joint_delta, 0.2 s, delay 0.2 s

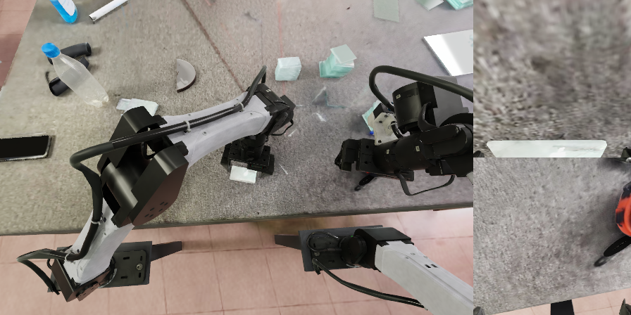R joints -1 61 49 -67 3 12, 191 -310 135, 20 -5 -98, -22 -98 0, 91. L joints -54 141 116 -78 11 -38, 224 -56 15, -26 7 -96, -26 -97 0, 90. Camera 60 -3 574, 35 -5 -94, -6 -100 3

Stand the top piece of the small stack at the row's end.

R500500500500500500501 L495510464526500494484
